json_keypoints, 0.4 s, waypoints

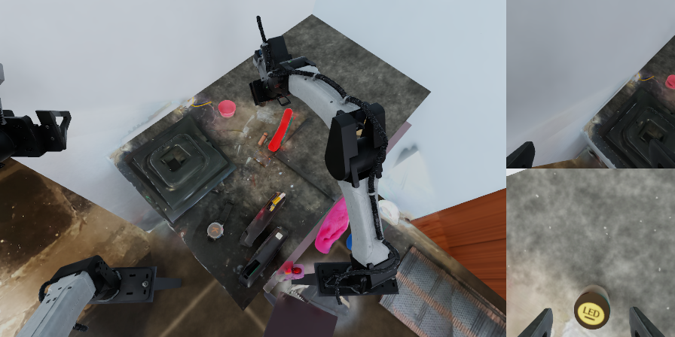R 559 -85 54, 47 20 -86, 37 -93 -1, 63. L 279 356 312, 84 0 -54, -1 -100 -1, 94. Camera 1 -2 704, 41 -6 -91, -3 -100 6
{"right": {"points": [503.0, -108.3, 156.9, 543.7, -46.2, 53.9, 574.9, -123.5, 53.3]}, "left": {"points": [177.4, 355.9, 375.9, 278.4, 298.8, 311.1, 279.0, 412.8, 312.0]}}

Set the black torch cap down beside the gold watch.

{"right": {"points": [504.2, -107.5, 127.7, 542.1, -46.3, 22.9, 573.4, -123.9, 22.4]}, "left": {"points": [177.4, 355.9, 376.0, 278.4, 298.8, 311.3, 279.1, 412.8, 312.2]}}
